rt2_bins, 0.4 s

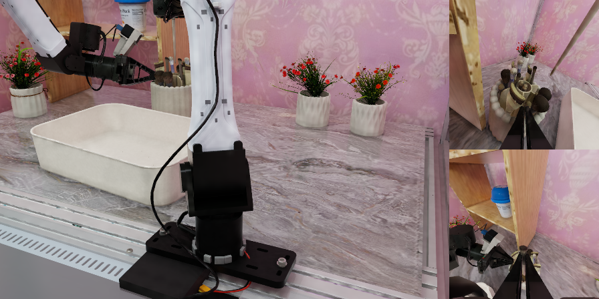R 453 17 300, 77 58 -26, 60 -80 -1, 6. L 468 96 132, 42 -89 -16, -84 -45 30, 4. Camera -438 -509 378, 84 38 -39, 41 -91 0

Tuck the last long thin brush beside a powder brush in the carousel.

0 129 129 109 128 128 128 255 128 128 128 128 128 128 242
